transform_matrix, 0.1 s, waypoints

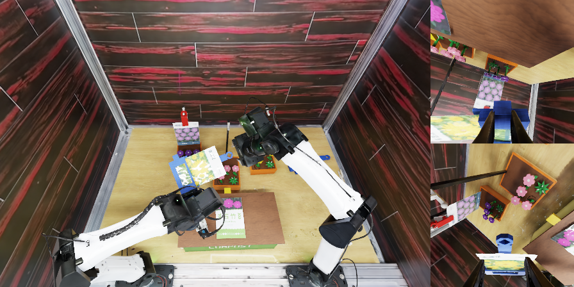R 333 -21 312, 44 37 -82, -73 -38 -56, 46. L 222 142 208, 72 9 -69, -33 92 -22, 20. Camera -116 53 914, 63 0 -78, 0 -100 0
right matrix: 0.518 -0.734 0.440 0.333 -0.849 -0.378 0.369 -0.021 -0.104 -0.564 -0.819 0.312; gripper: 0.046
left matrix: -0.611 -0.329 0.720 0.222 -0.385 0.918 0.092 0.142 -0.691 -0.221 -0.688 0.208; gripper: 0.020

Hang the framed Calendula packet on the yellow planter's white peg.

right matrix: 0.516 -0.729 0.450 0.332 -0.850 -0.371 0.374 -0.021 -0.106 -0.575 -0.811 0.313
left matrix: -0.582 -0.336 0.740 0.226 -0.395 0.913 0.103 0.143 -0.710 -0.232 -0.664 0.213; gripper: 0.008
